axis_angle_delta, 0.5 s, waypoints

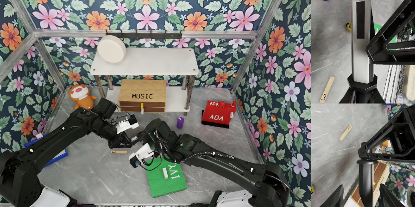R 238 5 208, 48 57 -66, 41 52 75, 56. L 235 65 183, -7 -64 -77, -89 -31 34, 21. Camera -130 -44 883, 64 -1 -76, 0 -100 1

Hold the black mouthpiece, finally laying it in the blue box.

right position: -1.3 -3.9 -0.4; rotation: 0.18 0.59 -0.79 19.3; gripper: 5.7
left position: 2.1 0.6 0.8; rotation: -0.61 -0.69 0.40 6.1; gripper: 1.0
